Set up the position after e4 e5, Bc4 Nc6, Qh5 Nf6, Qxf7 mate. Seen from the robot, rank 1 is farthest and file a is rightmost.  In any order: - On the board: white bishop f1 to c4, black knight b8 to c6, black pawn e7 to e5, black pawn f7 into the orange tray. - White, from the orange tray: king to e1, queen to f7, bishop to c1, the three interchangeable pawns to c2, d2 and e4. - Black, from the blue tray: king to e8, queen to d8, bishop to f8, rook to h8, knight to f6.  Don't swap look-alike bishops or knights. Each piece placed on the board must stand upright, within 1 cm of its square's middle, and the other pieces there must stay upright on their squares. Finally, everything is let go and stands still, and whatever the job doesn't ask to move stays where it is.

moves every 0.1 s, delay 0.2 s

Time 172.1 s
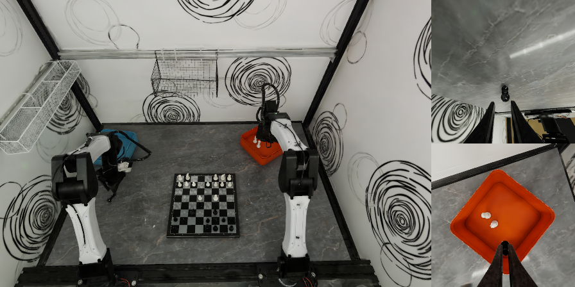C550 R558699423514588545596500470008 L385717363483591463590500457026

R514524511497502501500 L499495491494500502500
R511523511 L499495490494500502500
R510523511 L499495490494500502500
R510521509498501501500 L500495490494500501500
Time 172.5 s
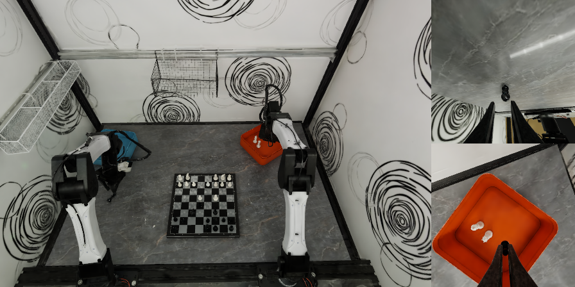C550 R563704427515589543595500467008 L385717363482591463590500457026

R508517507 L500495490494500501500
R506515507 L500495490494500501500
R505516506 L500495490494500501500
R505518506 L500495490494500501500
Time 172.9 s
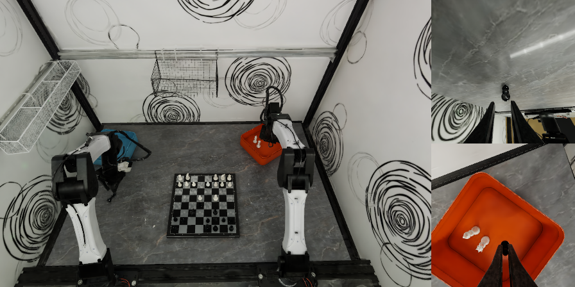C550 R565708429516589542594499466008 L385716363482591463590500457026

R505521507 L500496491495499501500
R506522506 L500497494496499501500
R505520505 L499499496
R505519503 L499499498
